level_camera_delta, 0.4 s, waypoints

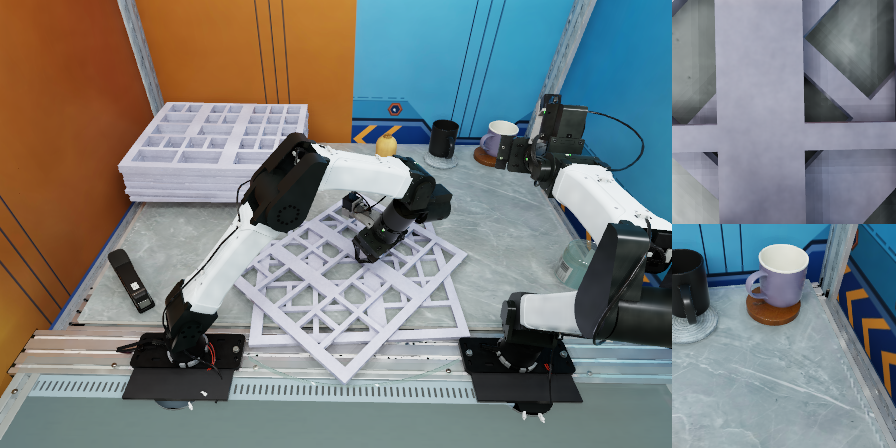R 409 434 715, 24 39 89, 97 -4 -24, 93. L 79 639 621, -30 91 28, 68 0 73, 60. Camera 676, 1 67 74, 100 -1 0

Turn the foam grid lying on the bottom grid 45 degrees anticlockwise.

R500500500 L473420484499499502533
